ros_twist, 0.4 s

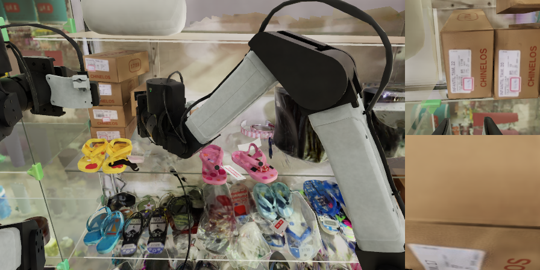R 398 157 134, 91 41 1, 1 1 -100, 59. L 287 275 224, 98 -21 -1, 0 0 -100, 21. Camera -245 8 336, 92 0 -40, 1 -100 2

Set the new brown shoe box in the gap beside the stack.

right_twist: {linear: {x: 0.000, y: -0.001, z: 0.000}, angular: {x: 0.00, y: 0.01, z: 0.00}}
right_gripper: {position: 0.049}
left_twist: {linear: {x: 0.000, y: 0.000, z: 0.000}, angular: {x: 0.00, y: 0.00, z: 0.00}}
left_gripper: {position: 0.020}
